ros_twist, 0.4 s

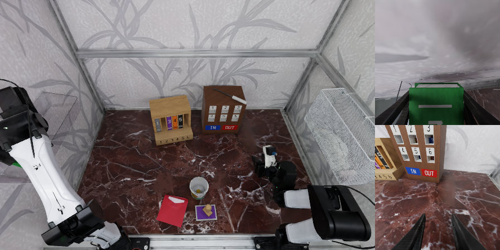R 351 -279 88, 92 23 -31, 24 -97 0, 49. L 200 580 418, 8 82 -57, 99 -14 -5, 80. Camera -119 59 889, 64 0 -77, -1 -100 0

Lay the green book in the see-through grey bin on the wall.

right_twist: {linear: {x: 0.000, y: 0.000, z: 0.000}, angular: {x: 0.00, y: 0.00, z: 0.00}}
right_gripper: {position: 0.050}
left_twist: {linear: {x: 0.000, y: 0.001, z: -0.022}, angular: {x: 0.00, y: -0.01, z: 0.00}}
left_gripper: {position: 0.038}
